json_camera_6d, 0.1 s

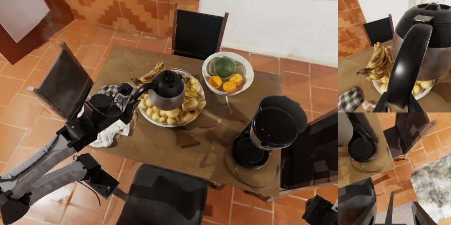R 392 252 568, 27 6 96, 82 51 -26, 52. L -126 -47 809, 57 -46 68, 76 61 -22, 26. Camera 934, 0 -47 -89
{"right": {"position": [0.392, 0.252, 0.568], "rotation": [0.503, -0.860, -0.090, 0.822, 0.508, -0.257], "gripper": 0.052}, "left": {"position": [-0.126, -0.047, 0.809], "rotation": [0.315, -0.642, -0.699, 0.760, 0.612, -0.219], "gripper": 0.026}}

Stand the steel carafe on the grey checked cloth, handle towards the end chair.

{"right": {"position": [0.392, 0.252, 0.568], "rotation": [0.502, -0.860, -0.091, 0.823, 0.507, -0.257], "gripper": 0.052}, "left": {"position": [-0.132, -0.052, 0.802], "rotation": [0.325, -0.601, -0.731, 0.646, 0.705, -0.292], "gripper": 0.000}}
